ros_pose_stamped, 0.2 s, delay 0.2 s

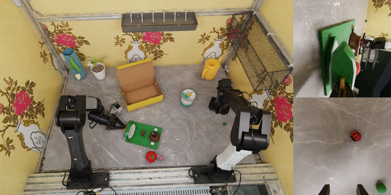R 338 -392 61, 21 -15 -97, -49 -87 3, 33. L 262 143 44, -27 -90 -34, -10 -33 94, 4. Camera -122 11 919, 55 0 -84, -3 -100 -2
right_pose: {position: {x: 0.3375, y: -0.3917, z: 0.0614}, orientation: {x: 0.959, y: -0.250, z: 0.123, w: 0.046}}
right_gripper: {position: 0.0331}
left_pose: {position: {x: 0.2618, y: 0.1428, z: 0.0440}, orientation: {x: 0.810, y: -0.119, z: -0.085, w: 0.568}}
left_gripper: {position: 0.0039}

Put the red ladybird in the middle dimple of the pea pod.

right_pose: {position: {x: 0.3561, y: -0.4209, z: 0.0643}, orientation: {x: 0.936, y: -0.313, z: 0.148, w: 0.063}}
right_gripper: {position: 0.0319}
left_gripper: {position: 0.0000}
